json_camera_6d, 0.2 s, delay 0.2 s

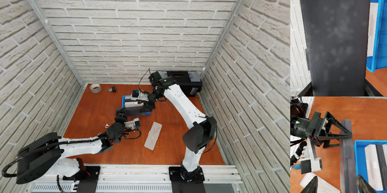R -31 62 646, -69 53 50, -12 -77 63, 60. L -133 105 710, 13 -67 73, -1 74 68, 68. Camera 800, 1 -63 -78
{"right": {"position": [-0.031, 0.062, 0.646], "rotation": [-0.718, -0.372, -0.589, -0.122, -0.765, 0.632], "gripper": 0.060}, "left": {"position": [-0.133, 0.105, 0.710], "rotation": [0.991, 0.098, -0.087, -0.013, 0.735, 0.678], "gripper": 0.068}}

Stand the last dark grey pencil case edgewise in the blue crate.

{"right": {"position": [-0.050, 0.061, 0.657], "rotation": [-0.715, -0.361, -0.599, -0.111, -0.787, 0.606], "gripper": 0.060}, "left": {"position": [-0.113, 0.106, 0.694], "rotation": [0.992, 0.103, -0.070, -0.012, 0.636, 0.771], "gripper": 0.027}}
